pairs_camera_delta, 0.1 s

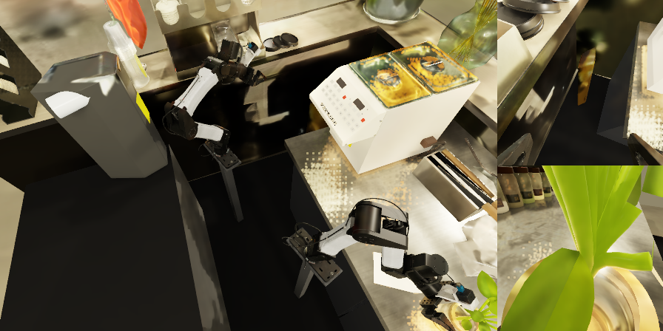R 612 445 801, 62 74 -27, -78 53 -35, 86. L 36 -396 1191, 70 -11 70, 60 61 -51, 95. Camera 1058, -8 -56 -82

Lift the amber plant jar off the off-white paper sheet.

R: position x=+17 y=+1 z=-6 rotation rx=-1.0 ry=+0.7 rz=-5.2 grip=-41 | L: position x=+0 y=+0 z=+0
